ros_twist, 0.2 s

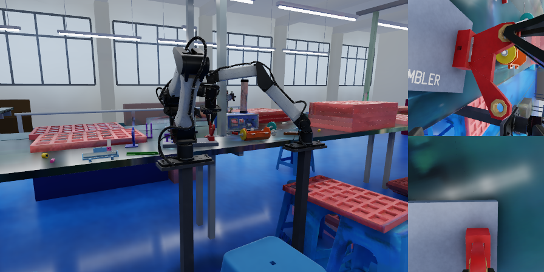R 318 45 110, 27 -10 -96, -29 -96 2, 12. L 234 162 118, 34 -82 -47, 0 -49 87, 79. Camera -882 649 288, 89 -42 -18, -43 -90 0

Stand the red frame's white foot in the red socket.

right_twist: {linear: {x: 0.008, y: 0.005, z: 0.017}, angular: {x: 0.00, y: -0.05, z: 0.00}}
right_gripper: {position: 0.000}
left_twist: {linear: {x: 0.000, y: 0.000, z: 0.000}, angular: {x: 0.00, y: 0.00, z: 0.00}}
left_gripper: {position: 0.080}
